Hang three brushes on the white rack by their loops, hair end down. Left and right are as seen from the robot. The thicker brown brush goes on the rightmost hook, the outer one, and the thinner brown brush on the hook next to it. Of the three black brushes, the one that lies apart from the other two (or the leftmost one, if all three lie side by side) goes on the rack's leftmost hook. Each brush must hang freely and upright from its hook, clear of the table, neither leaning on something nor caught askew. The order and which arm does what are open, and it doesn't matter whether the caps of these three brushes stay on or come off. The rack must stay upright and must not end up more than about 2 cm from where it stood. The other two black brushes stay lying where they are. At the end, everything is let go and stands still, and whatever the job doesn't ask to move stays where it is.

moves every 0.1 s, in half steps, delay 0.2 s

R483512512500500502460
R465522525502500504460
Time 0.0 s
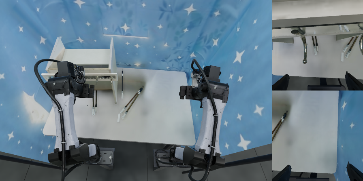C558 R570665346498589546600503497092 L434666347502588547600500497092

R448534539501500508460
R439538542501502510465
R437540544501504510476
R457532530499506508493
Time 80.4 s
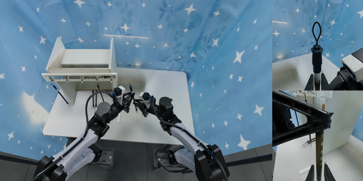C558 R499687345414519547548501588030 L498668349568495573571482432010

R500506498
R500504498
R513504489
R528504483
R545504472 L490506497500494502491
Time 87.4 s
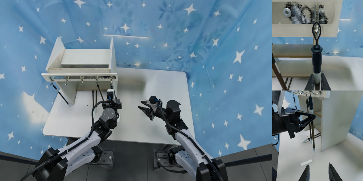C558 R508687341414519547548502588030 L469679358497498600600501503010

hold
L500502502
L500504504
L499504506
L501504506
L501502508
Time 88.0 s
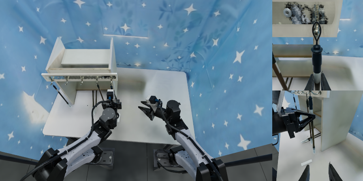C558 R508687341414519547548502588030 L469680358497499600600501503010

L501502510
L499500510
L499502510
L499502510
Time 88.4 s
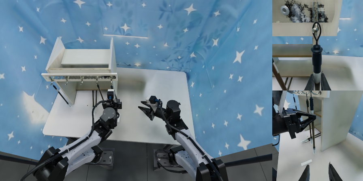C558 R508687341414519547548502588030 L469680359497499600600502503010

L499502510
L499502508
L499500506
L499500506
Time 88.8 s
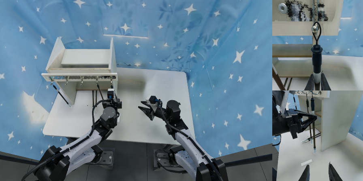C558 R508687341414519547548502588030 L469681360497499600600502503010

L499500506
L499500506
hold
hold
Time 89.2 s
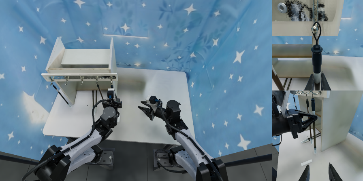C558 R508687341414519547548502588030 L469681360497499600600502503010

hold
hold
hold
L498502502
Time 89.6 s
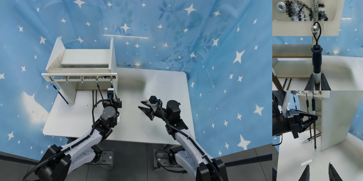C558 R508687341414519547548502588030 L469681360497499600600501503010

L497502506
L497508508
L499512508
L499514508
L499516508
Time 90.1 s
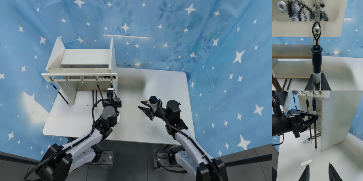C558 R508687341414519547548502588030 L469681362497498600600501503010

L500516504
L500514500
L500510498
L498510498
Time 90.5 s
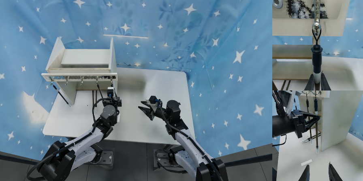C558 R508687341414519547548502588030 L469682363497498600600501503010

L498510498
L498510498
L498510498498500502521
L498510498498500502521
L498510498498500502515
L498510498
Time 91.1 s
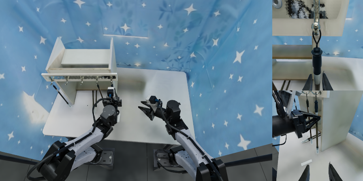C558 R508687341414519547548502588030 L469682363497498600600501503029

L498510498
L498506498
L500504482
L502502464
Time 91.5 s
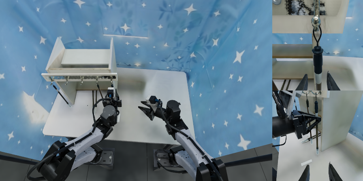C558 R508687341414519547548502588030 L469683363497499600600501503029

L501498452
L501496454
L498498462
L497500470
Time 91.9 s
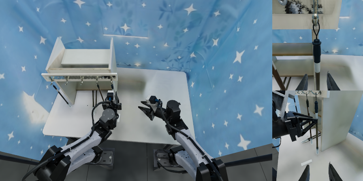C558 R508687341414519547548502588030 L469682357499498600600501501029

L497502474
L496502476
L496504478
L496504478
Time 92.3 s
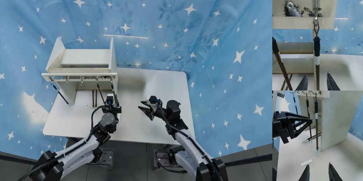C558 R508687341414519547548502588030 L469682352499498600600501501029

L498504478
L498502484
L497502492
L497504494
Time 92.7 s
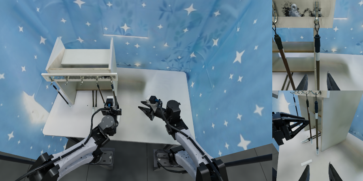C558 R508687341414519547548502588030 L469682350498497600600500502029

L500504496
L500504496
L500504496
L500504496
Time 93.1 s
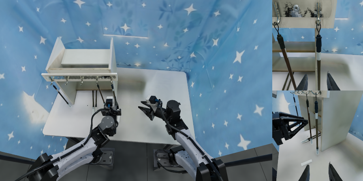C558 R508687341414519547548502588030 L469682349497498600600500503029

hold
hold
hold
hold
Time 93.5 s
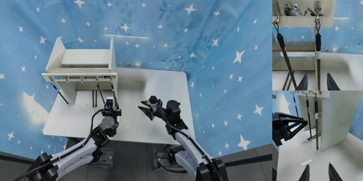C558 R508687341414519547548502588030 L469682349497498600600501503029

hold
hold
hold
hold
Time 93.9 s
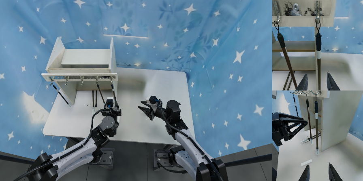C558 R508687341414519547548502588030 L469682349497498600600501503029

hold
hold
hold
hold
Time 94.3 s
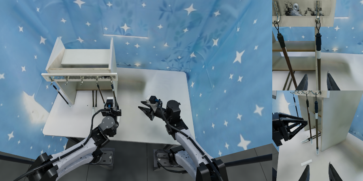C558 R508687341414519547548502588030 L469682349497498600600501503029

hold
hold
hold
hold
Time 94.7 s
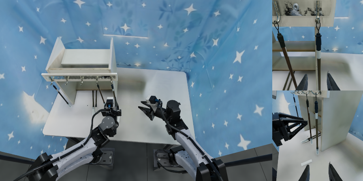C558 R508687341414519547548502588030 L469683349497498600600501503029

done
